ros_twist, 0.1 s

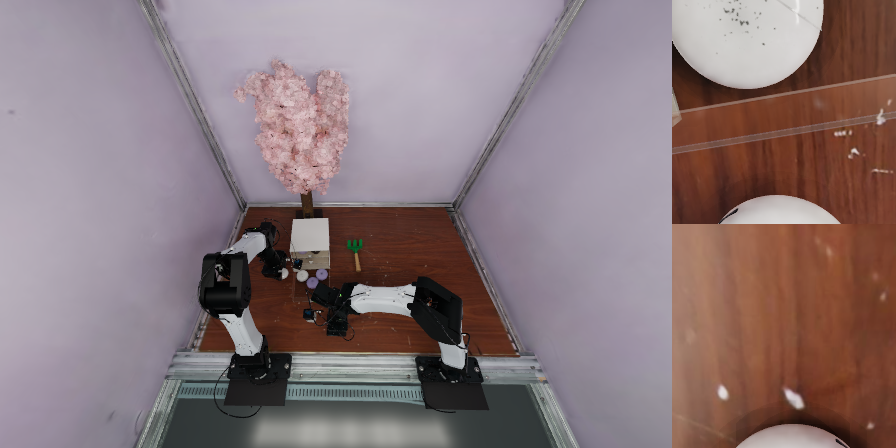R 137 68 17, 0 17 -98, 100 1 0, 70. L 319 287 46, -1 -17 -99, -99 12 -2, 48. Camera -116 50 876, 64 2 -77, 1 -100 -1

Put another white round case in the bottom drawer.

right_twist: {linear: {x: 0.000, y: 0.000, z: 0.000}, angular: {x: 0.00, y: 0.00, z: 0.00}}
right_gripper: {position: 0.071}
left_twist: {linear: {x: -0.064, y: -0.082, z: 0.115}, angular: {x: 0.04, y: -0.05, z: 0.34}}
left_gripper: {position: 0.038}
